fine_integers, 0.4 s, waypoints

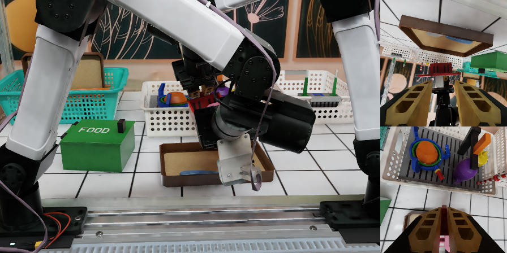R 309 -10 137, 58 -11 -81, 13 -97 22, 9. L 95 -33 129, 86 3 -51, -12 98 -16, 35. Camera -572 51 403, 93 -4 -37, -4 -100 0
30943,-975,13674,28208,2852,8794,881,9452,-3308,12890,-2300,20928,-951,3516

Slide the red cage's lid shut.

31013,-992,13685,28258,2830,8835,0,11026,-3975,12890,-2733,20905,-1494,3448
